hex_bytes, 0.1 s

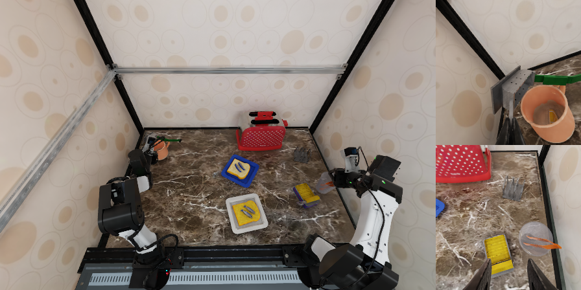R 480 637 384, 0 71 71, 100 0 0, 39. L -355 704 579, -20 20 96, 87 49 8, 4. Camera 879, 0 77 64, 100 0 0

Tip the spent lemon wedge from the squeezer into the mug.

8008008008008008009238077F9807800800800FFF
